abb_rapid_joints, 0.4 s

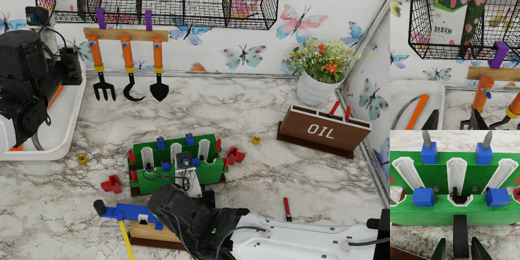R joints 59 97 50 -4 37 34, 288 -24 86, 78 12 -62, 17 -99 1, 31. L joints -11 97 72 10 -10 -5, 520 235 271, 97 0 -26, 0 -100 2, 38. Camera 1 -4 698, 59 -7 -80, -3 -100 6
T_ROB_R: MoveAbsJ [58.6,96.9,49.8,-3.7,36.6,34.5], vmax, fine, tool0;
T_ROB_R: g_MoveTo 30.9;
T_ROB_L: MoveAbsJ [-11.1,97.4,72.2,9.8,-10.3,-4.6], vmax, fine, tool0;
T_ROB_L: g_MoveTo 37.7;

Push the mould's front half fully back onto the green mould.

T_ROB_R: MoveAbsJ [58.0,96.5,49.5,-2.9,35.4,34.0], vmax, fine, tool0;
T_ROB_R: g_MoveTo 31.5;
T_ROB_L: MoveAbsJ [-9.6,93.9,68.9,8.6,-7.9,-3.7], vmax, fine, tool0;
T_ROB_L: g_MoveTo 38.4;
